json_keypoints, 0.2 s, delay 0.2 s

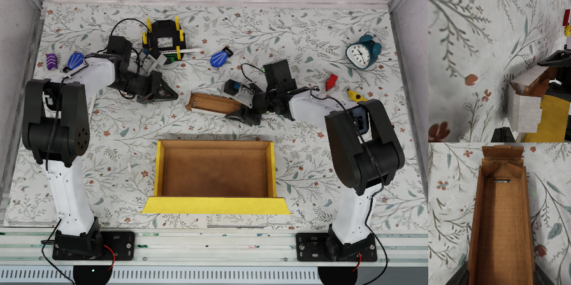R 379 -42 13, 14 75 -64, 98 -19 -1, 51. L 412 122 28, -1 -82 -57, -10 -56 82, 0. Camera -6 11 867, 31 -1 -95, 1 -100 1
{"right": {"points": [362.6, -132.5, 90.4, 344.3, -35.4, 13.7, 414.0, -48.6, 13.2]}, "left": {"points": [412.7, 221.2, 96.3, 411.0, 116.7, 36.6, 413.0, 128.0, 20.2]}}

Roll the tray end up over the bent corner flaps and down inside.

{"right": {"points": [362.6, -132.5, 90.4, 346.0, -35.8, 13.6, 412.2, -48.2, 13.2]}, "left": {"points": [407.0, 204.4, 102.0, 406.7, 100.7, 40.6, 409.0, 113.5, 22.8]}}
